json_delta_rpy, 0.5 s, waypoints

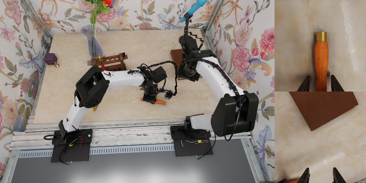R 257 -298 142, 30 -14 -95, -41 -91 1, 35. L 187 -129 21, -8 -26 -96, -97 26 1, 35. Camera -191 -34 829, 47 -1 -88, -4 -100 -1

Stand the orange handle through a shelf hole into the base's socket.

{"right": {"position": {"x": -0.1, "y": 0.0, "z": 0.0}, "grip": 0.39}, "left": {"position": {"x": -1.1, "y": -1.4, "z": -0.7}, "rotation": {"roll": -0.1, "pitch": 0.1, "yaw": 0.4}, "grip": 0.34}}
